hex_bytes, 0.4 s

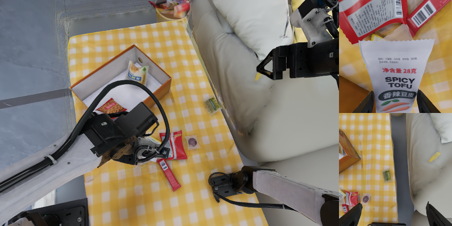R 295 304 242, -11 88 46, 98 3 18, 92. L -58 545 79, 14 99 6, -21 8 -97, 57. Camera 612, 9 93 35, 100 -9 0

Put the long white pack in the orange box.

80080080080080080000085A6D151F8668437686CF
